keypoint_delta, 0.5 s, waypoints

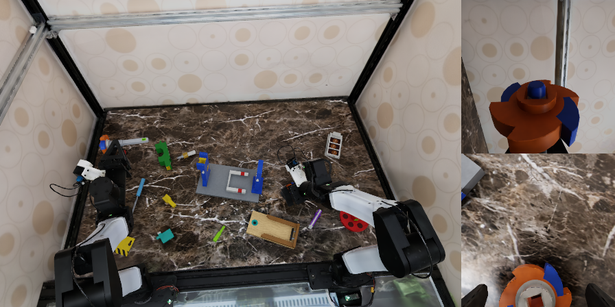R 230 902 428, -24 86 46, 88 0 47, 88. L -350 684 468, -15 -12 98, 2 -99 -12, 20. Camera 927, 0 84 54, 100 0 0

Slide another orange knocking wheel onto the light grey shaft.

R502507495536500517464501479 L500500500499519502501481498
